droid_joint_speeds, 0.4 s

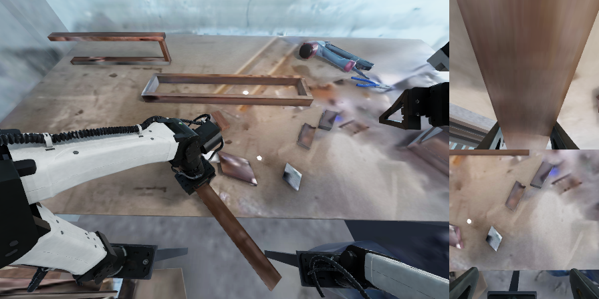R joints -14 78 99 -84 -5 -12, 276 -362 313, 47 -2 -88, -1 -100 1, 94. L joints -41 103 68 -57 9 -83, 211 87 46, -13 -9 -99, 66 -75 -2, 48. Camera 47 0 560, 51 3 -86, 3 -100 -1

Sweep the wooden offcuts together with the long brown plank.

[0.36, -0.07, -0.17, 0.02, 0.10, 0.17, 0.00, 0.00, 0.03, -0.04, 0.08, 0.00, -0.02, 0.07]
